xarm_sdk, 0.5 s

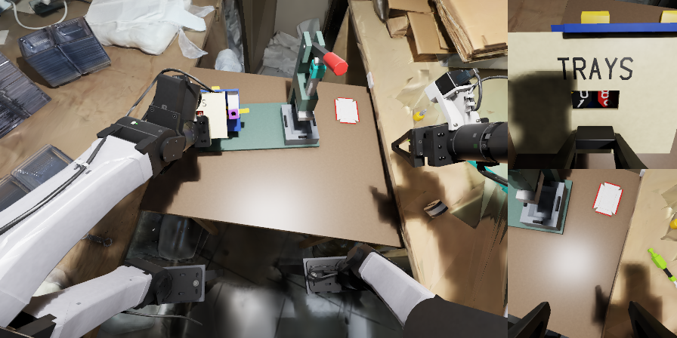R 240 -334 228, 52 8 -85, 16 -99 0, 77. L 353 135 144, 65 0 -76, 0 -100 1, 34. Camera 32 10 599, 41 -4 -91, -6 -100 1
right.set_servo_cartesian([240.2, -334.4, 228.3, 179.9, -31.7, 9.4])
right.set_gripper_position(714)
left.set_servo_cartesian([352.9, 134.7, 144.3, 179.6, -40.3, 0.2])
left.set_gripper_position(312)

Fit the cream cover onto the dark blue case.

right.set_servo_cartesian([240.1, -334.2, 228.3, 179.9, -31.7, 9.4])
right.set_gripper_position(711)
left.set_servo_cartesian([368.5, 135.0, 141.2, 178.6, -53.5, 1.5])
left.set_gripper_position(0)
